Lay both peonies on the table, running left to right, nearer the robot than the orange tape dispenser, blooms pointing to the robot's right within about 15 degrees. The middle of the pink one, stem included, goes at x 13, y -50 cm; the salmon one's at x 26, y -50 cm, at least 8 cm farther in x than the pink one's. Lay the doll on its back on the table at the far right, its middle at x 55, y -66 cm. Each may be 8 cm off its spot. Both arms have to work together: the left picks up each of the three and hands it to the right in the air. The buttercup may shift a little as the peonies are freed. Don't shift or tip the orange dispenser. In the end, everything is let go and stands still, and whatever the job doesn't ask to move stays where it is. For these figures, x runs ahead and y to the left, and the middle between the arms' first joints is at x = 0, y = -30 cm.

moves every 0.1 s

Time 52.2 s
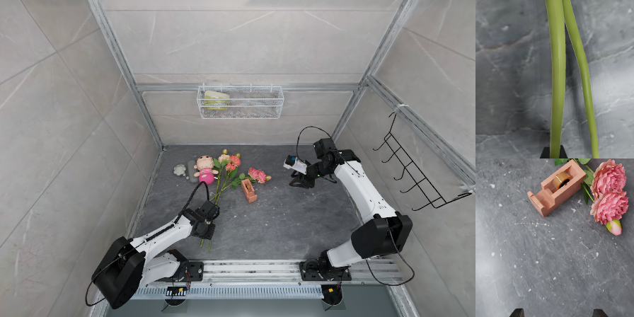C550 R558663360444581517530501595046 L463715320502599516596503473004

R479492474498490496500 L505444510501505499497
R479492473498490496500 L505439512500505499497
R479493472497490495500 L503440511499505499497
R480494473497491495500 L504452509498512500497
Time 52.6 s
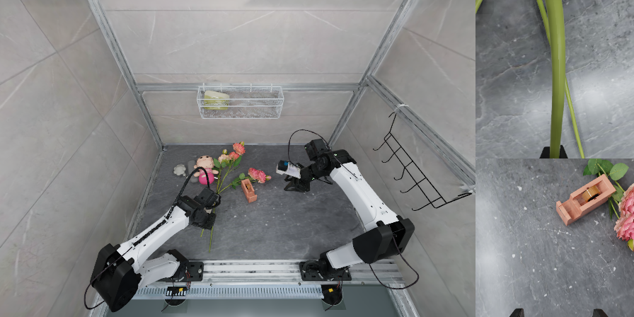C550 R549660352445583510518500598046 L465696326504598519595502470004

R481494473497491495500 L506465508497518500497
R484495476497493495500 L509479509497527501497
R487496478497494495500 L512486511498533500497
R491497484497496496500 L516487515500537498497
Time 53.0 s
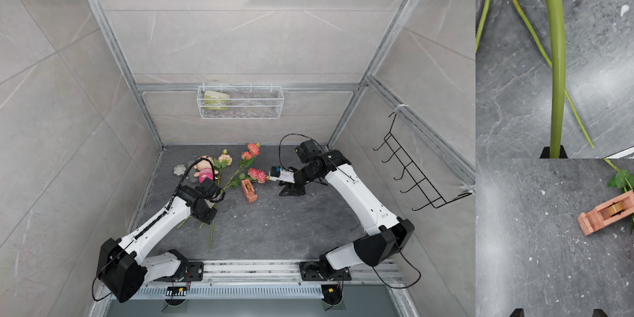C550 R543658345447585504507500600046 L467690328504599515588503453004

R494498487498498496500 L519487518501538497497
R498500492498500497500 L521485520502539495497
R500501495498501497500 L522485520502540495497
R502501497498501498500 L521485519502540494497
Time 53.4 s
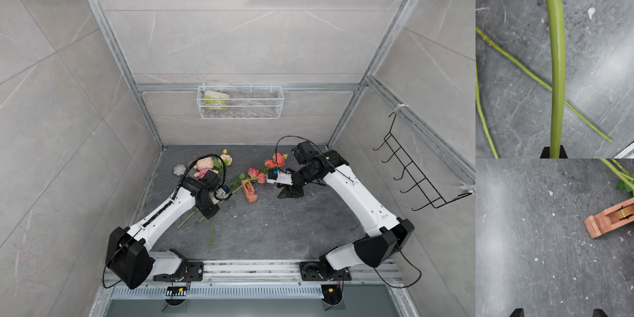C550 R541657343449586502504500600046 L471688334509599511564502423004

R502500498 L521486519501540494497
R502500498 L521486518501540494497
R502500498 L521486518501541494497
R502501498 L521486515501539494497
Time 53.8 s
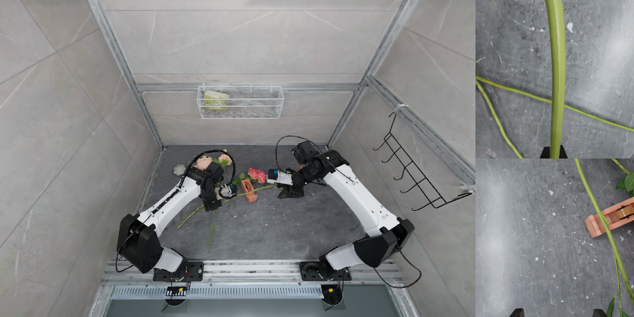C550 R541657342449586502504500600046 L476685340513599506532502405004

R502501498 L519487514500536494497
R502501498 L516489510499529494497
L513491507499523494497
L510493503499516494497
